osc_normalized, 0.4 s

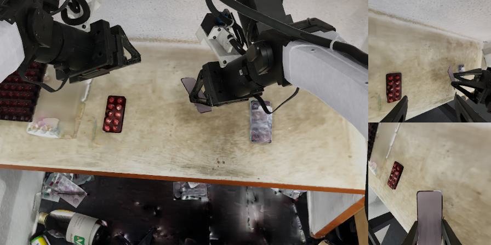R 353 5 68, 9 58 -81, 46 -75 -48, 29. L 363 141 138, 35 -48 -80, 4 -85 53, 60. Camera 1 3 700, 43 4 -90, 8 -100 -1

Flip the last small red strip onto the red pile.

[-0.063, -0.045, 0.085, 0.333, 0.203, -0.206, 1.00, 0.024, -0.127, -0.008, -0.355, 0.041, 0.029, -0.30]
